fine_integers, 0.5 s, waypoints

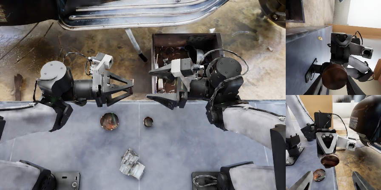R 251 -47 354, 10 99 -3, 99 -10 -3, 66. L 246 20 341, 6 -100 -5, 9 -4 99, 40. Camera 8 -16 884, 37 -1 -93, 0 -100 1
25144,-4730,35416,-13162,-11550,-12460,6640,24604,1976,34068,16150,1261,-205,3964

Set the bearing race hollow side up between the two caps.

24693,-4491,35258,-12741,-11747,-12511,6648,24801,1763,35290,15754,743,439,2904
